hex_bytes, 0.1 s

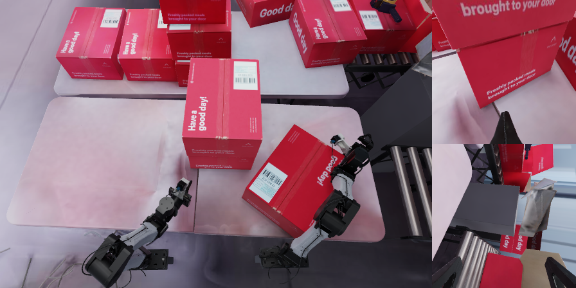R 670 1042 496, 65 20 74, 12 -98 17, 94. L -108 1103 322, 50 25 83, 85 5 -53, 0. Camera 1248, 1 91 42, 100 -1 0

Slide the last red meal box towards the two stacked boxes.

8008008008008008000097FC8B783681D81A7E8FFF
